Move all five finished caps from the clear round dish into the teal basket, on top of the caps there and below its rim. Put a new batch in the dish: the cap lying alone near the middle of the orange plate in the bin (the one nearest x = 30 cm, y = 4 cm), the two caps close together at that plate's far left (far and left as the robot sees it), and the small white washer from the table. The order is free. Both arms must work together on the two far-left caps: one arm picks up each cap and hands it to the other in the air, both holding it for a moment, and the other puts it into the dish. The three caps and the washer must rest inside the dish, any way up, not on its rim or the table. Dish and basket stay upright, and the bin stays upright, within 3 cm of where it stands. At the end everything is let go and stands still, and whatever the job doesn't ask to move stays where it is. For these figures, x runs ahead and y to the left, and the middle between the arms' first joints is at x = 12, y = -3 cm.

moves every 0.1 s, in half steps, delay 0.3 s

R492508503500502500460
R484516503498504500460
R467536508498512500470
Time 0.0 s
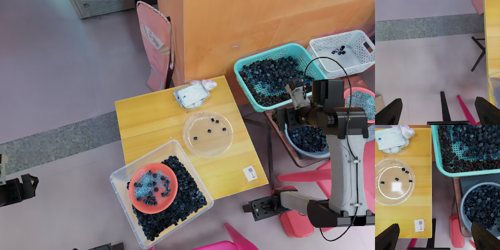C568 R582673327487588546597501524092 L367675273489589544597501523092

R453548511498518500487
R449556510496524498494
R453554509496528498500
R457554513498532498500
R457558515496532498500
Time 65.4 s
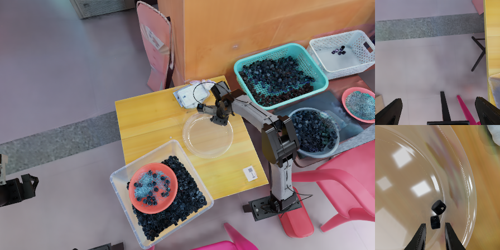C568 R532745353484598507527498596026 L367675273489589544597501523092

R497524486
R497522486
R497520484
R499516484
R499514484
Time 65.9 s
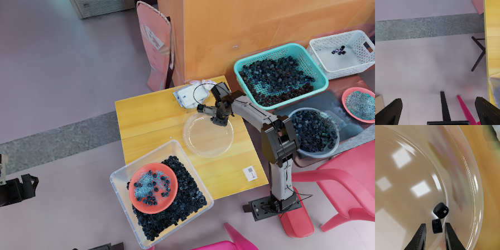C568 R532747353484598507527498596026 L367675273489589544597501523092

R499514484496500498480
R497514484496500498480
R499510488498500498493
R501512490
R501510488
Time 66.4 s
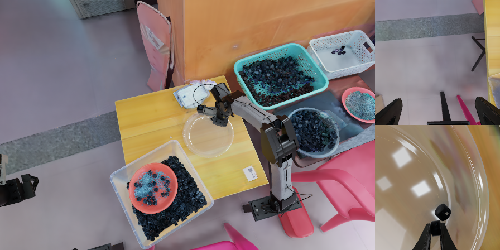C568 R532747353484598507527498596010 L367675273489589544597501523092

R501510488
R501510488
R501510488
R501510488
R503510488
R503510488
R501508488
R501508488
R501510488
R501504488
R499500486
R497486480
R492472476
R488458477
R485444481
R483426491506504504500
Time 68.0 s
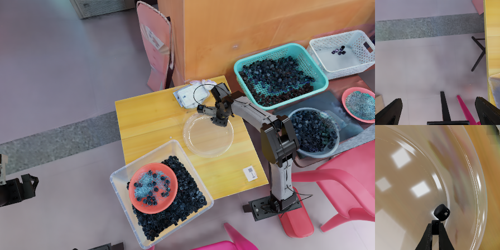C568 R532747352484599506528499596010 L367675273489589544597501523092

R482408503513508507500
R487368519521522511500
R494336530527534514500
R492358535527530514500
R517360547529536514500
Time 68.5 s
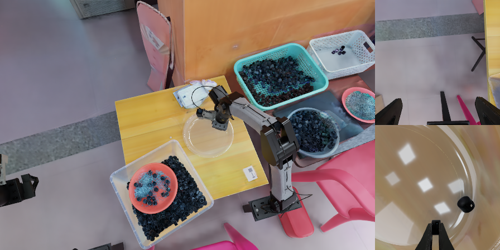C568 R532743345488599499530504595010 L367675273489589544597501523092

R548366555525542512500
R571366563525546512500
R579362572529548514500
R575376567529542512500
R568394559525538510500
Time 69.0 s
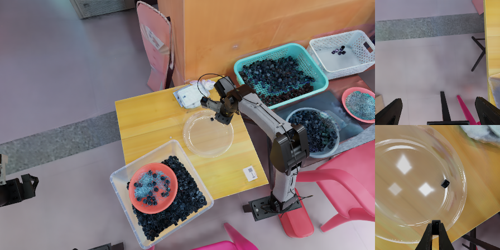C568 R537725350485598511551499586010 L367675273489589544597501523092

R570412555523534510500
R574420555523534510491
R578430555525534508491
R574432559527534508491
R576436559527534508491
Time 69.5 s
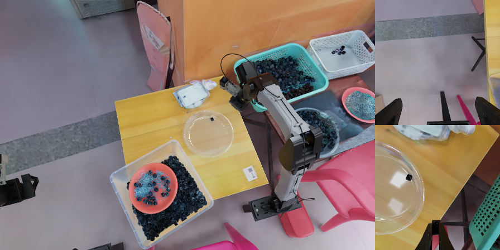C568 R553715361485597521571495570010 L367675273489589544597501523092

R578442559525534508491
R578446559525534508491
R578456557523532506491
R578466557523532506491
R578476557519532507491
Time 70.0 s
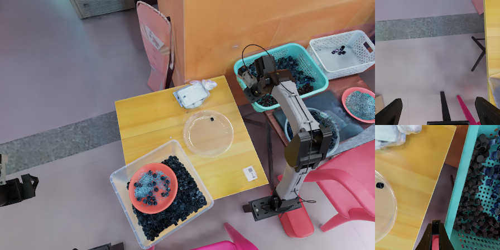C568 R568713371487594533585493553010 L367675273489589544597501523092

R578490553514534505491
R578500553512534505491
R576498555514534505491
R580494554516534505491
R582492556516536505491
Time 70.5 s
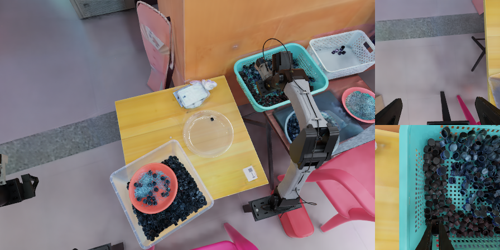C568 R582714381491590543594493534010 L367675273489589544597501523092

R582490556516536505491
R584488558516536505491
R584486558518536505491
R584484558518536505491
R584484558518536505491
